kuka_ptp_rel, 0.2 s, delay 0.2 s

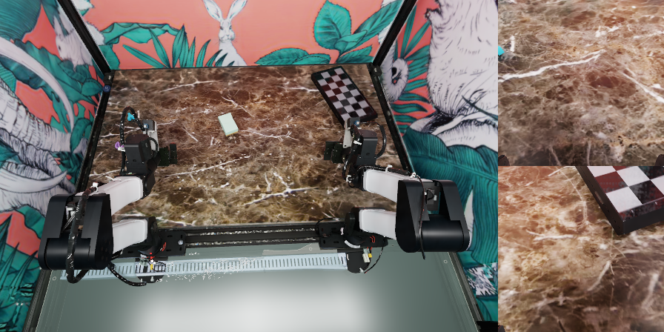R joints -1 67 12 18 2 1, 299 -318 65, 80 -8 -60, -7 -100 3, 95. L joints -2 67 14 20 -3 2, 312 300 80, 83 2 -55, -2 -100 -7, 96. Camera -182 27 844, 47 -3 -88, -5 -100 1

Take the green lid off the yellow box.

L: PTP_REL {A1 -2.55, A2 0.83, A3 5.67, A4 -6.86, A5 0.74, A6 2.45}
